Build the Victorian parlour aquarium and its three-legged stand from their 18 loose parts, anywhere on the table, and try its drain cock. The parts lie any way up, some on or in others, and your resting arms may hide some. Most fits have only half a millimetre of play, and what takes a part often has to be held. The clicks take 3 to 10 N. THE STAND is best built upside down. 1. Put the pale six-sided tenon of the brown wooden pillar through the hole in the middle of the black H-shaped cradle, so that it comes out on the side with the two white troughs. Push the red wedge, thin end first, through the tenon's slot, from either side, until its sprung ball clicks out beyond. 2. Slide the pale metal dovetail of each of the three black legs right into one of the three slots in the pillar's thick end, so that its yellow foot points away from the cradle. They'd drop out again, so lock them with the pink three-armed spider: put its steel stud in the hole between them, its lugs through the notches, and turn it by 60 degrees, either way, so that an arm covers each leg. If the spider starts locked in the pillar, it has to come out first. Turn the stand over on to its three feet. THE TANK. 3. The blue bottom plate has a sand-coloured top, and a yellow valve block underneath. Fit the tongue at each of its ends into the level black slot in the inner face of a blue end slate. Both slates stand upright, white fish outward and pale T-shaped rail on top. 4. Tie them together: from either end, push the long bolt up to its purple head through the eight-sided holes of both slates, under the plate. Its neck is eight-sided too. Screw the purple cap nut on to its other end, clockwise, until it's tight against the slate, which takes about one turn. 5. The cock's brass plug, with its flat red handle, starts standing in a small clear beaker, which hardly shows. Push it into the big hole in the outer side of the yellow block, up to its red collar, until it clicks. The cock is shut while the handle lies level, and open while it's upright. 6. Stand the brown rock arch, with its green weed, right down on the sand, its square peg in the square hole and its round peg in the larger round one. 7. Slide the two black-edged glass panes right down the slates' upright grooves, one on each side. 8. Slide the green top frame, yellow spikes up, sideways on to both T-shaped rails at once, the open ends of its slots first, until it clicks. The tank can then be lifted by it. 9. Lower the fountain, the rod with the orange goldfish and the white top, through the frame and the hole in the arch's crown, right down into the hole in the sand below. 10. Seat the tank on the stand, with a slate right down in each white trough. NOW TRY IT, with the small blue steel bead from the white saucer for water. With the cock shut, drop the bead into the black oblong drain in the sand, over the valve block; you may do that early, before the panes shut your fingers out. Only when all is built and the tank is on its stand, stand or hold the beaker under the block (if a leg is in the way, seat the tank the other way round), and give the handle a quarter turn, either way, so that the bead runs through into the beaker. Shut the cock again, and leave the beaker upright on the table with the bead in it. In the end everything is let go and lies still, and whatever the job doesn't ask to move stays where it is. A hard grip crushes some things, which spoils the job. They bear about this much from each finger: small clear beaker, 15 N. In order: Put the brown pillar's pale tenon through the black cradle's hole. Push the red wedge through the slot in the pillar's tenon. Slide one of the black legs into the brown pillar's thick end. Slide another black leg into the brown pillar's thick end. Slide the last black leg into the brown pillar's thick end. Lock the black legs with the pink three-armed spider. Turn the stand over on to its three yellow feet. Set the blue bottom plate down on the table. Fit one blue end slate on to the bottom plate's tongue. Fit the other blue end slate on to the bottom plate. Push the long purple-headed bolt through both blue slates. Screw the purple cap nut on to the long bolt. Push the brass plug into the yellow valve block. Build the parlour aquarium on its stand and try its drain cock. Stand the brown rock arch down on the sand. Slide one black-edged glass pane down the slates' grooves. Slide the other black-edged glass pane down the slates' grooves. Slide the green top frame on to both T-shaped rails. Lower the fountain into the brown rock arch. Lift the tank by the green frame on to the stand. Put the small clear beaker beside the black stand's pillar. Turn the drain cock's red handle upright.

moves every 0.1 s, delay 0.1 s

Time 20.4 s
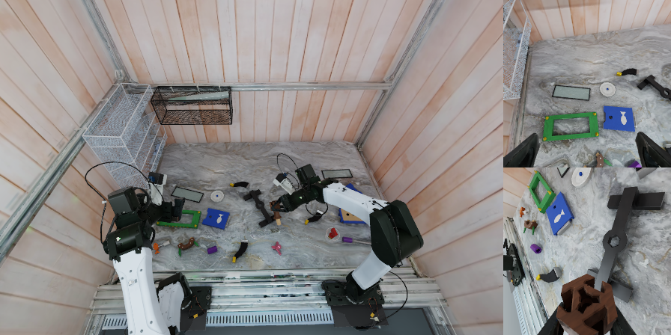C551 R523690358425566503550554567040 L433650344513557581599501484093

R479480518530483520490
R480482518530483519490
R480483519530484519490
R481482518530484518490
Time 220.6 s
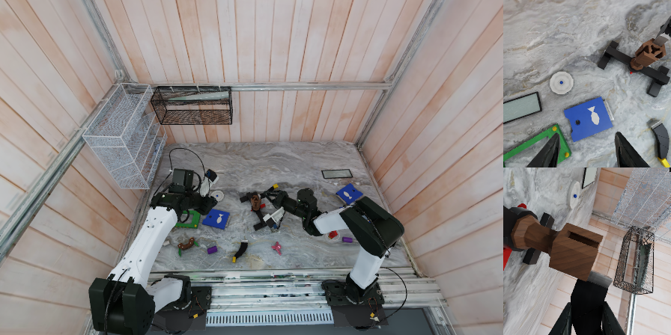C551 R515690371420519557467407485027 L461674356534579550583500444052

hold
hold
R500503501500500501508
R499506500
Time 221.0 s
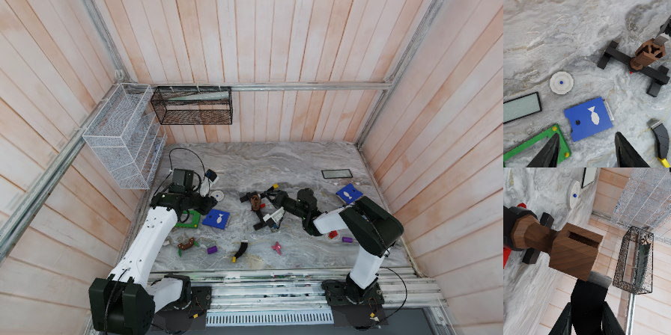C551 R515690371420518557467407484027 L461674356534579550583500444052

R500509500
R500510500
R500508499
R500508498
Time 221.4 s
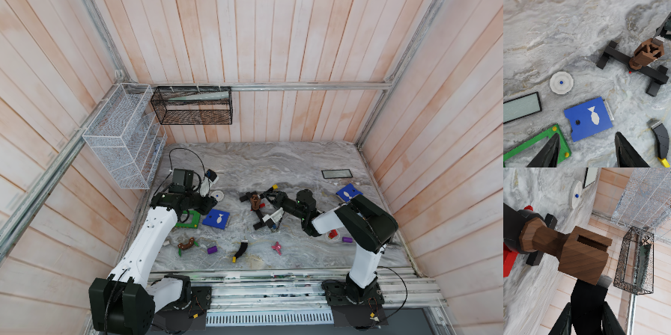C551 R514692372420518557468407483027 L461674356534579550583500444052

R501509498
R501509498
R501509497
R501506497
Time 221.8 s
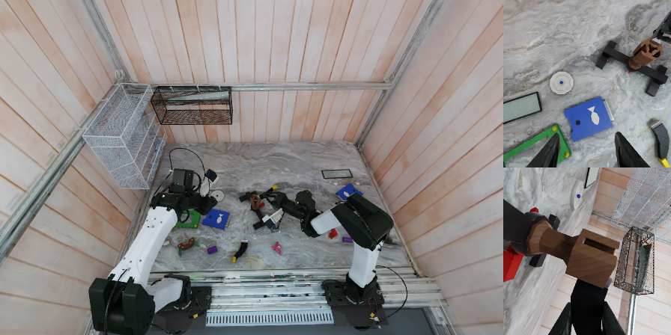C551 R514694372420517557468407483027 L461674356534579550583500444052

R502504497
R502504497
R502504497
R502504497
R502505497
R502504497
R502504497
R502504497
R501504497
R501504497
R501504497
R499499500499500500526
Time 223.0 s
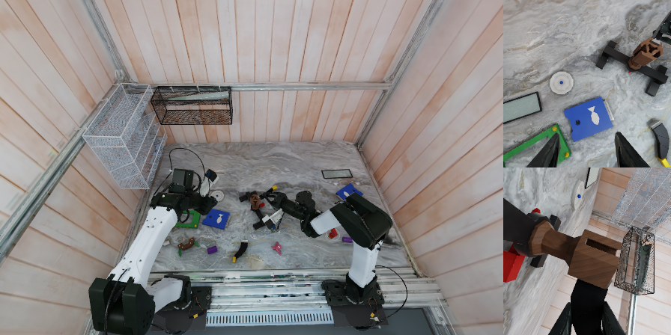C551 R514694372420517557468407483027 L461674356534579550583500444052

R497493503500500500526
R497493503500500500515
R497493503
R498496501
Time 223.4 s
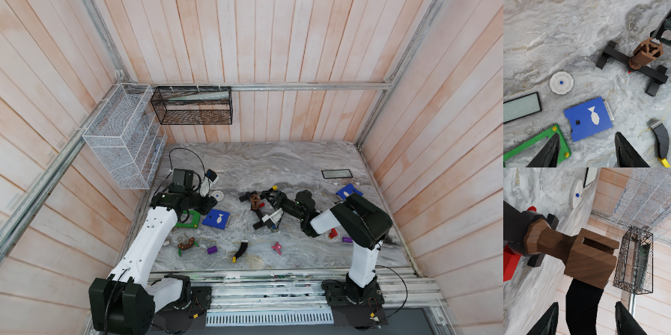C551 R514693373420516558469407482052 L461674356534579550583500444052

R498497500
R498497500
R498497500
R498497500
R498497501
R498497500
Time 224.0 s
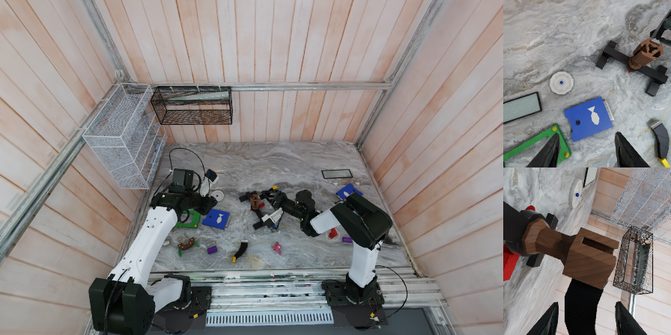C551 R514693373420517557468407483052 L461674356534579550583500444052

R499496500
R499496500
R499495500
R499495500
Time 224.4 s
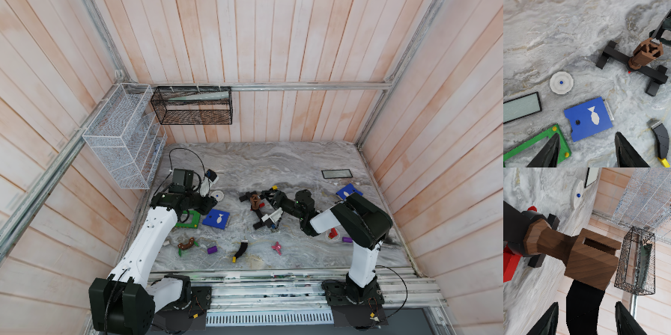C551 R514693373420517557468407483052 L461674356534579550583500444052

R499495500
R499494500
R503494496
R508493493
R514493489
R520496485
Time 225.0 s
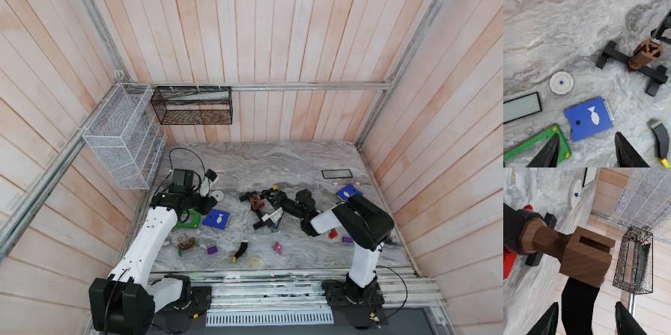C551 R515691372420516558468407482052 L461674356534579550583500444052

R523496484498500500500
R522495482496499500500
R512491486489499499500
R502492491481500498500
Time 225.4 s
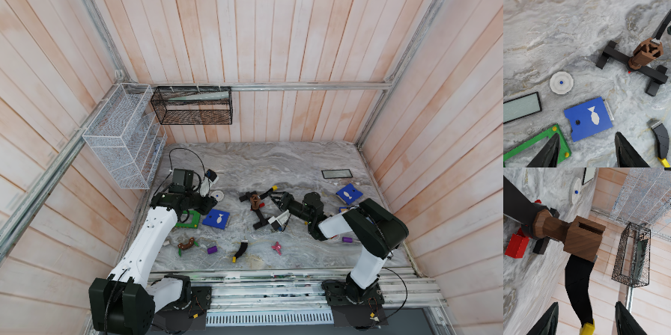C551 R521689369421517559468407484052 L461674356534579550583500444052

R494495495475502496500
R490499497471503495500
R490506496468505493500
R492512495466506491500
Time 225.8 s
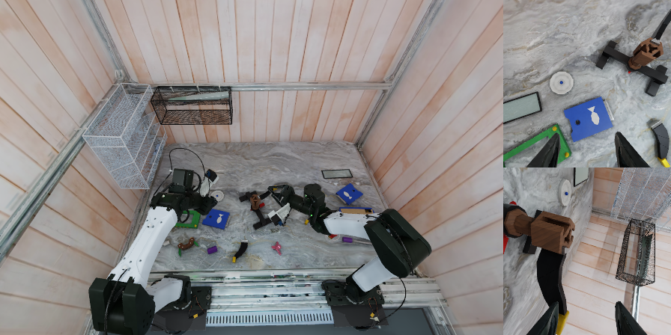C551 R519680370422527557468405502052 L461674356534579550583500444052

R494514495466507490500
R495513494466508490500
R496513492467509490491
R496515491467509489491
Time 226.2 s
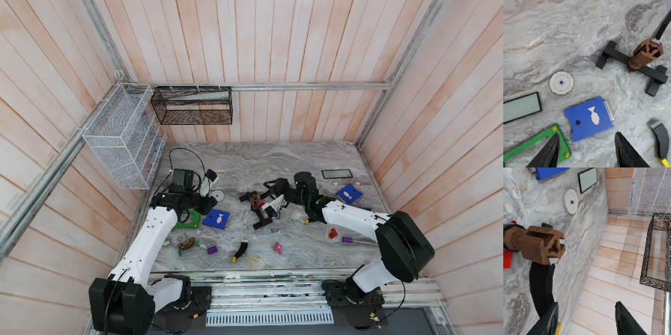C551 R515677371428545552464411528049 L461674356534579550583500444052

R496520491467509488482
R496526492467510486487
R497530490467510485481
R498530489469510485488
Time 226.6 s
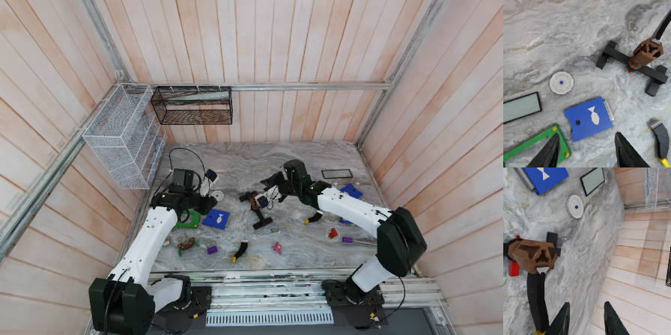C551 R511675372434560546462421548029 L461674356534579550583500444052

R499527488471510485483
R500526488472510485489
R501527487475509486490
R503528487477509486500
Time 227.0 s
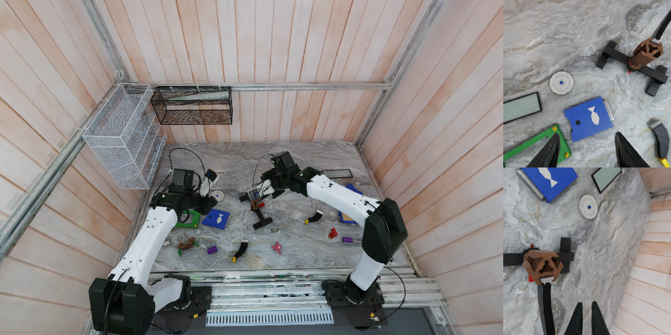C551 R507676373445575536461439569005 L461674356534579550583500444052

R506530486482506488495
R506529487486504490500
R506528487489502492500
R504525489492501494500
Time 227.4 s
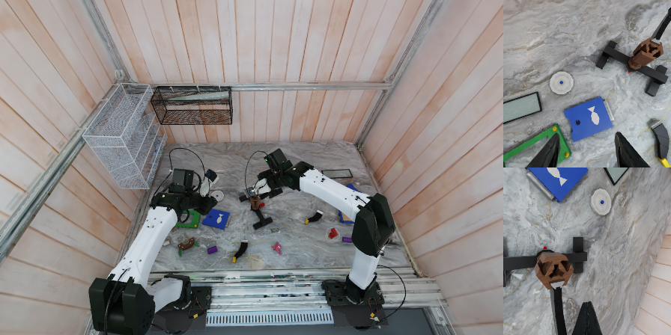C551 R508680372452582530461449577000 L461674356534579550583500444052

R502523491493501495500
R502521491494500495500
R502521491494500496500
R502521491494500496500
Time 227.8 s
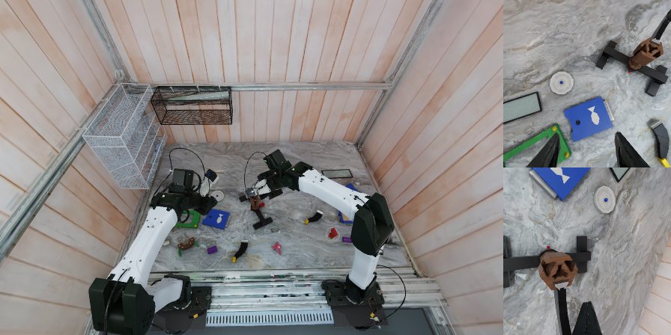C551 R508681372453583530462450578000 L461674356534579550583500444052

R502520491494500496500
R502520491494499496500
R502520491494499496500
R502520491494499496500
R502520491494499496500
R502520491494499496500
R502520491494499496500
R502519491494499496500
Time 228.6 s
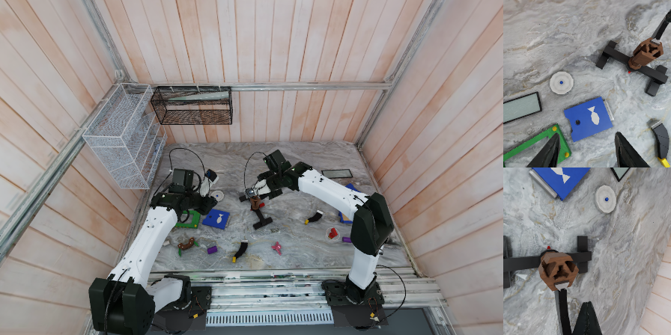C551 R508683372453584529461451578000 L461674356534579550583500444052

R502513492496499497500
R501506494497500498500
R501502496
R501501497
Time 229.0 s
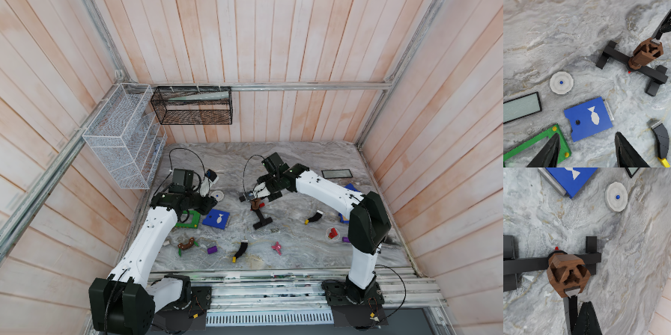C551 R508686371455585526460454579000 L461674356534579550583500444052

R501500497
R501500498
R501500498
R501500498
R501500498
R501500498
R500500498
R501500498
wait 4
R501501499
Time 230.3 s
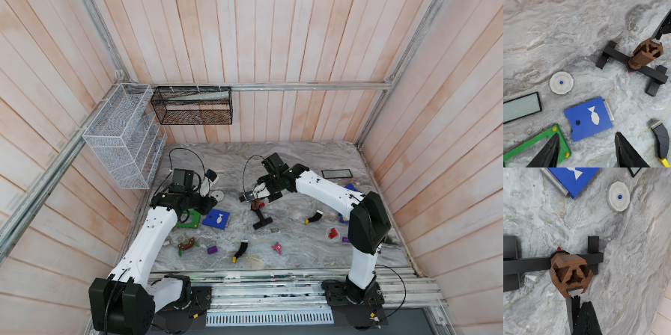C551 R509686370456586526460456580000 L461674356534579550583500444052

hold
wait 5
R500505499
R500508498
R499510498
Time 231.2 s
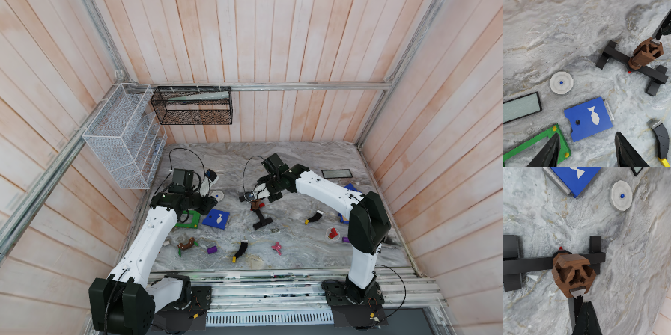C551 R509688369457587525459457580000 L461674356534579550583500444052

R497508500
R496503502
R496502503
R496503503
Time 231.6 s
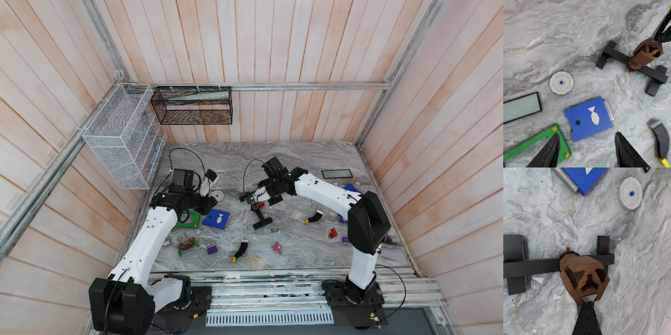C551 R509691368457587524459458581000 L461674356534579550583500444052

R497506502
R498509501
R499509500
R500509499
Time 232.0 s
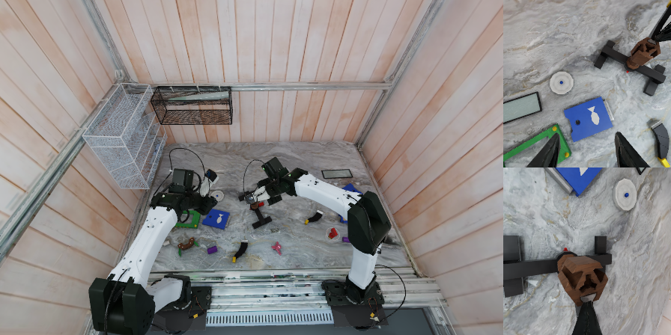C551 R508691370455586526460455580000 L461674356534579550583500444052

R501509498
R501509497
R502509497
R502509497
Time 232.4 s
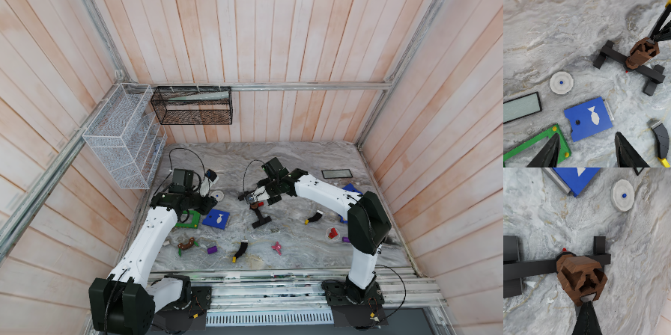C551 R508691370455585527460454579000 L461674356534579550583500444052

R502509497498500498500
R502509497498500498500
R502509497498500498500
R502509497498500498500
R502509497498500498500
R502509497498500498500
R502509497498500498500
R502499497
R501490498
R502480498499501499500
R502468500500502501500
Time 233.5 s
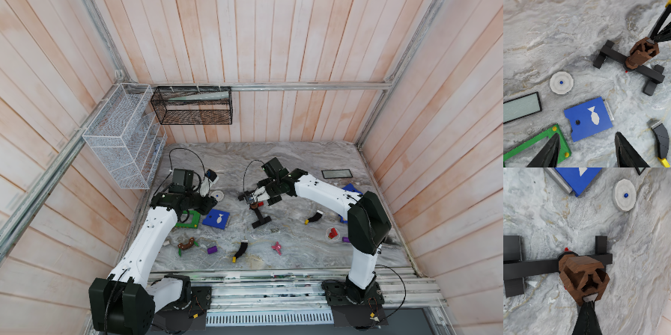C551 R509691369456586525460456580000 L461674356534579550583500444052

R512463501499509504514
R521460501499515507508
R531462499498521509507
R538464499497525511500
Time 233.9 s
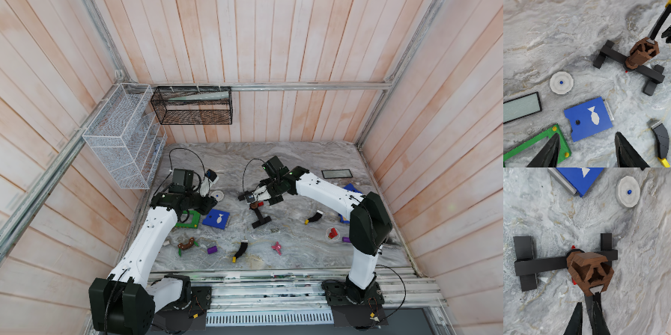C551 R512688367458587524468461586008 L461674356534579550583500444052

R540468500497527512507 L507506491496499500500
R538472501497527512505 L513512482491498499500
R534473502498526512508 L519519472486496500500
R531472504499525512506 L520525465483494501500
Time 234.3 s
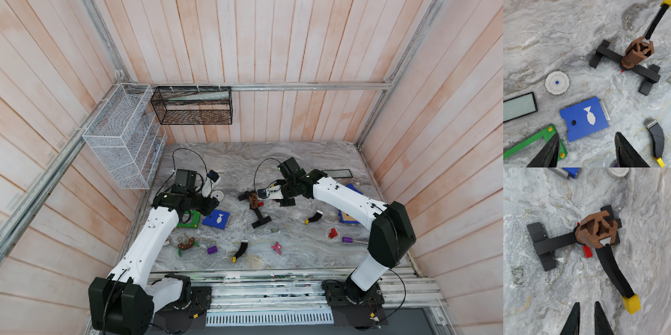C551 R524686364459587527490466594015 L464675355535581548582498443052

R523472506501520511500 L514523470485494502500
R523472506501520511506 L512524470486492503500
R525474505501520511505 L512525469486491504500
R522475504502517510500 L510522471487492504500
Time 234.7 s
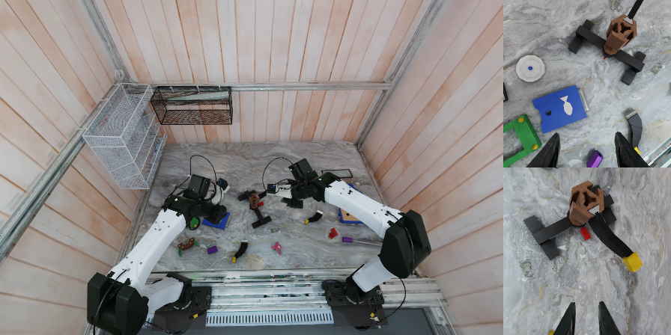C551 R534684362461587531515473595024 L473682345533587537583491445052

R524474504502518511505 L510523470488491506500
R525473504502519512505 L511523470489490507500
R522475504502517511500 L509523473490491507500
R523475503502518511506 L508524472491490508500
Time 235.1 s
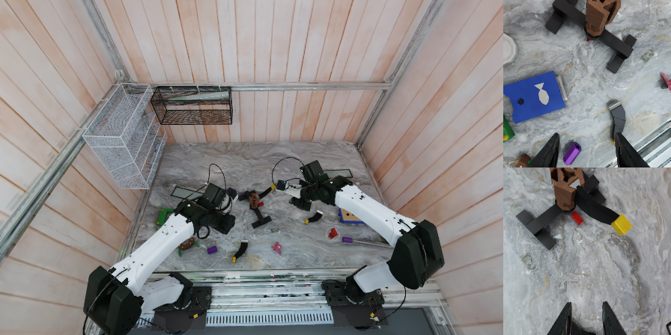C551 R541683362462586535531477592029 L479686337530591530584489448052

R523475502501518512506 L508526472491489510500
R521477501501516511500 L506525475492490510500
R523476501501517511506 L507526473493490511500
R523478499501517511506 L506526474495488511500
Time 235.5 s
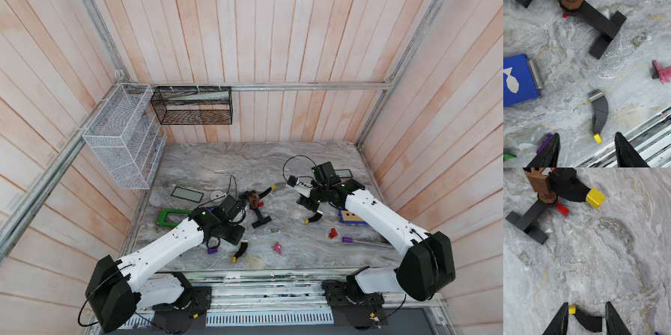C551 R549681361463585539549482585035 L486691329524594525587490451052

R522480498501515510500 L504524476497489511500
R523480498501516511505 L501525481498490510500
R522479498501516511505 L498524488500490509500
R522480498501515510500 L498523492500491508500
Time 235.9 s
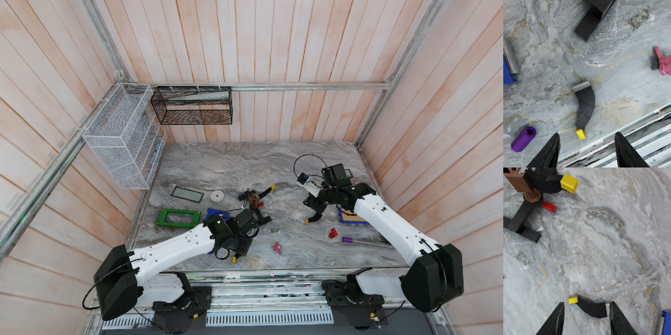C551 R558680360465583543565489575044 L490697320516596523590495456052

R514480500502510508500 L497517495501493507500
R511481500502508507506 L495514500501494505500
R510483500503507507506 L493512502501496505500
R511483500503508507500 L492513502501497505500
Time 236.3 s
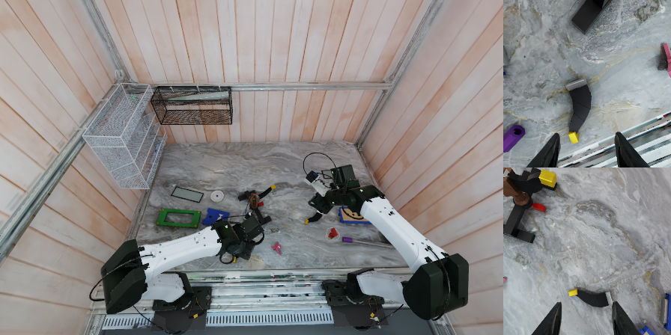C551 R562680359466583544573494568048 L492700319514596523591497459052

R510482500504507506500 L491514502501498505500
R509481501504507506500 L491513502501498505500
R509481501504506506500 L491513502501498505500
R510482500504506506500 L492513502500498505500
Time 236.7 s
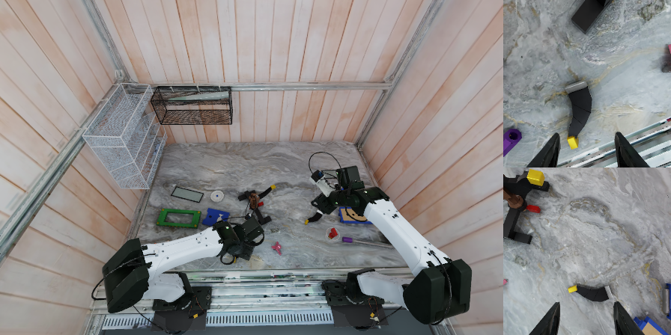C551 R565679358467583545578497563049 L492702320513596524592497460052

R507482500504505505500 L491512501500498505500
R503483501505503504500 L491510501500498506500
R501483502505501503500 L491508500500499505500
R501484502505500503500 L490507500500499505500
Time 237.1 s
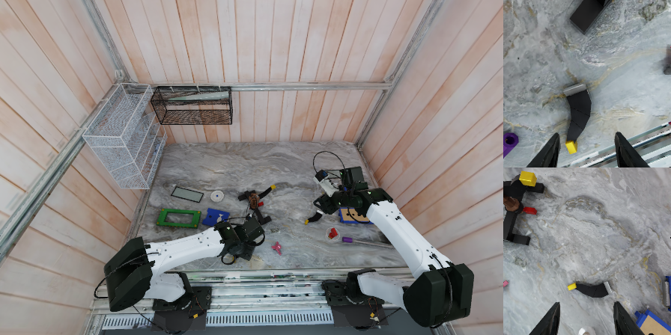C551 R567679358467582546581500559049 L493704320513596524592497460052

R501483502506500503500 L490506500500498505500
R501483503506500503500 L490507499500498505500
R501483503506500502500 L490507499500499505500
R501483503506500502500 L490507499500499505500
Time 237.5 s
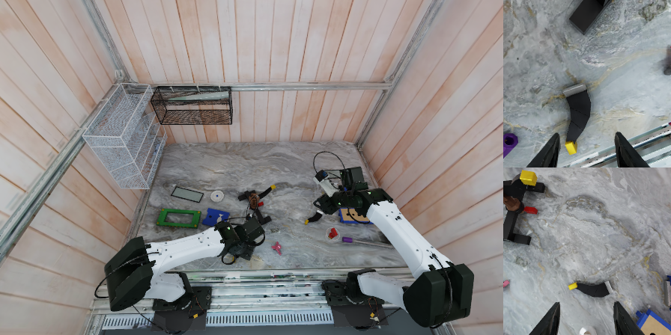C551 R567679357467582546581500559049 L493704320513596524592497460052

R501483504506500502500 L490507499500499506500
R501483504506500502500 L490507499500499506500
R501483504506500502500 L490506499500498506500
R501483503506500502500 L489506500500498505500
R501483504506500502500 L489506500500498505500
R501484504506500502500 L489506500500498506500
R501485504505500502500 L490506499500499506500
R500485504505500502500 L490506499500499505500
R500485503505500502500 L489506499500498505500
R500485503505500502500 L489506500500498505500
R500485504505500502500 L490506499500499506500
R500486503505500502500 L490506499500499506500
R500486503505500502500 L490506499500499505500
R500486503505500502500 L489506500500498505500
R500486504505500502500 L489506500500498505500
R500486504505500502500 L490506499500499506500
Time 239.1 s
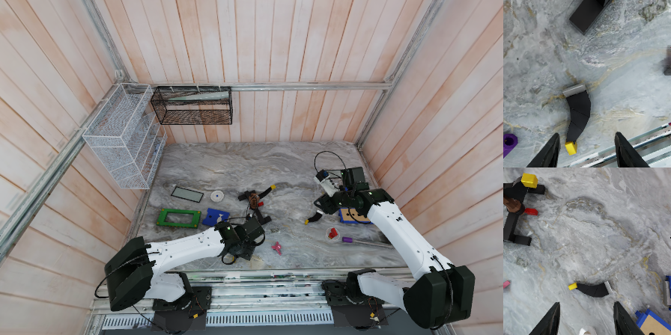C551 R567678357466582546581500559049 L493704320514596524592497460052

R500487504505500501500 L490506499500499506500
R500488504504500501500 L490506499500499506500
R500489504504500501500 L489506500500498505500
R500489504504500501500 L489506500500498505500
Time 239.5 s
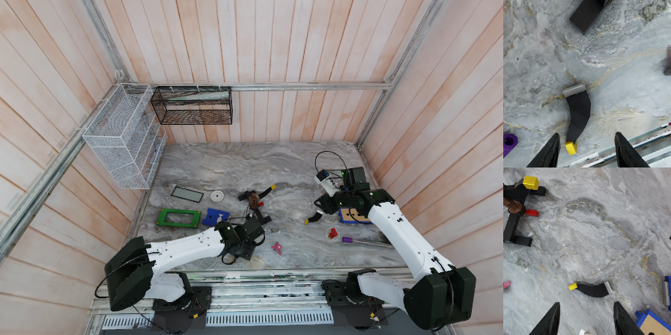C551 R567678357466581547581500559049 L493704320513596524592497460052

R500489504504500501500 L490506499500499505500
R500489504504500501500 L490506498500499505500
R500488504504500501500 L491506498500499505500
R500489504504500501500 L490506498500499505500
R500490504504500501500 L490506499499498505500
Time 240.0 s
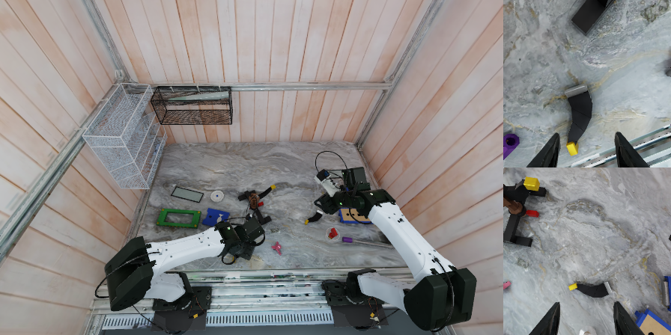C551 R567677357466581548581500559049 L493704320513596525592498460052

R500491504503500501500 L490506499499498505500
R500492504 L491506498499499505500
R500492504 L491506498499499504500
R499492504 L491505498499499504500
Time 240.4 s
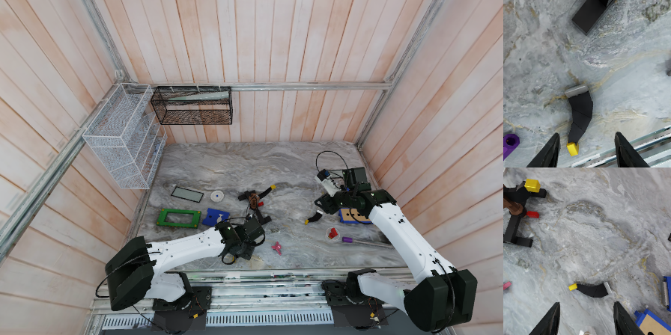C551 R567677357465581548581500559049 L493704320512596524592498460052

R499492504 L491505498499499504500
R499492504 L492505497499499504500
R499492504 L492505497499499504500
R499492504 L491505498499499504500
R500493504 L491505498499499504500
R500495503 L491505498500499504500
R500498502 L492505497499499504500
L491505498499499504500
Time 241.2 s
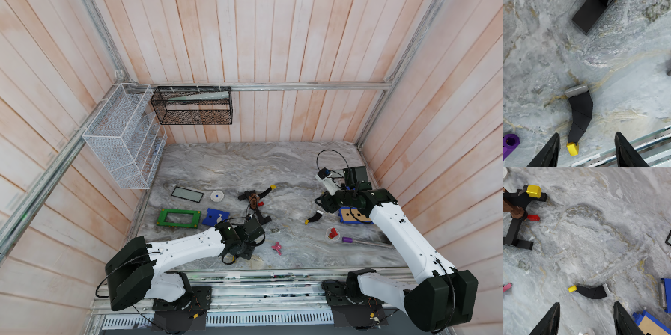C551 R567675358465580549581500559049 L492704320512596524592498460052

L491505498499499504500
L491505498499499504500
L492505497499499504500
L492505497499499504500
L492505497499499504500
L491505498499499504500
L491505498499499504500
L492505498500499504500
L492505498500499504500
L492504498500499504500
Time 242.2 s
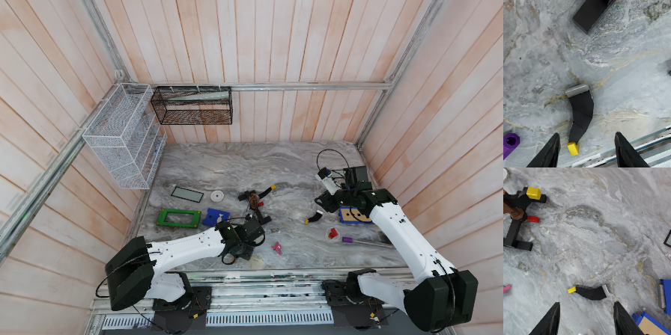C551 R567675358465579550581499558049 L492704320512596524592499461052

L492504499499499504500
L493504499499499503500
L493504498499499503500
L494503498499500503500
L494504498499500503500
L494504498499499503500
L494504498499500503500
L494504498499500503500
L494503498499500503500
L494503497499500503500
L494504497499500503500
L494504498499500503500
L494504498499500503500
L494504498499500503500
L494504498499500503500
L494504498499500503500
L494503498499500503500
L494504497499500503500
L494504498499500503500
L494504498499500503500
L494504498499500503500
L494504497499500503500
L494504498499500503500
L494503498499500503500
L495503498
L495503498
L495503498
L495503499
L496509500
L497516502
L498520503500499502500
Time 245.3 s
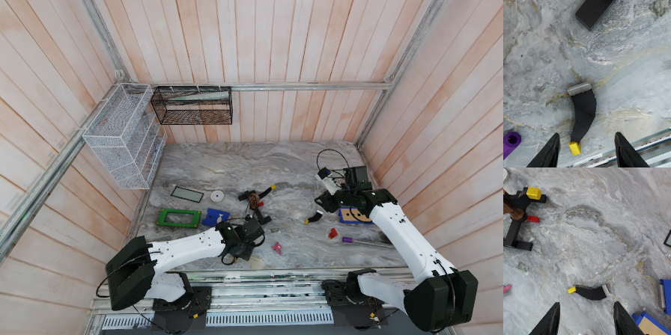C551 R567675358465579550581499558049 L491706320510597523592500461052

L500519505
L502514506
L503508506
L502507506
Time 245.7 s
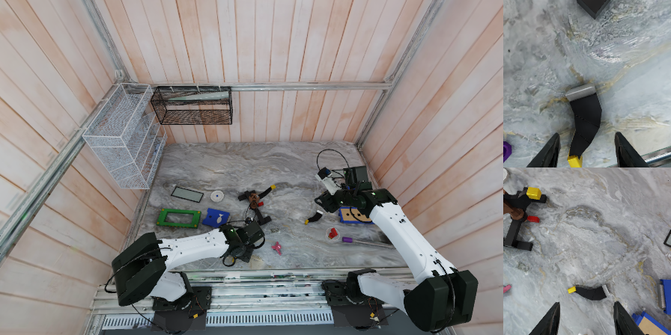C551 R567675358465579550581499558049 L491712320508597523592501461052

L502508505
L500510505
L500511504
L500509505
